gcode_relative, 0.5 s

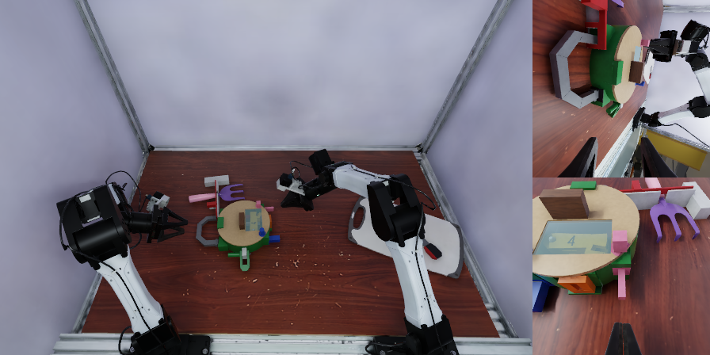R 432 8 51, -7 80 -59, 100 7 -2, 0. L 307 316 112, 17 -89 -43, 14 -41 90, 41. Camera -155 47 862, 66 2 -75, 1 -100 -2

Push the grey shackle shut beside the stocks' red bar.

T1 G91 G1 X0.4 Y-7.0 Z16.4
T2 G91 G1 X-0.3 Y-0.3 Z-0.5 A0.0 B0.0 C0.0 S41.5
